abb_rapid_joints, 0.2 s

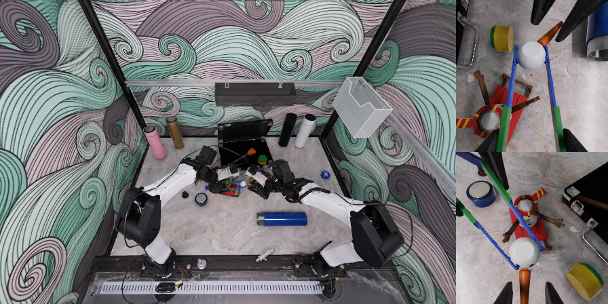R joints 32 85 49 -10 -23 -21, 297 -51 137, 36 67 -65, 88 -48 -1, 29. L joints -27 94 68 -41 29 47, 298 66 144, 10 -60 -79, -98 -18 1, 53. Camera -131 56 876, 65 0 -76, 0 -100 -1
T_ROB_R: MoveAbsJ [32.0,84.6,48.5,-10.3,-23.5,-20.9], vmax, fine, tool0;
T_ROB_R: g_MoveTo 29.3;
T_ROB_L: MoveAbsJ [-26.5,93.5,68.2,-40.5,29.4,46.6], vmax, fine, tool0;
T_ROB_L: g_MoveTo 53.3;

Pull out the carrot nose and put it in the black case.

T_ROB_R: MoveAbsJ [32.5,85.5,46.8,-8.1,-23.2,-20.0], vmax, fine, tool0;
T_ROB_L: g_MoveTo 42.8;
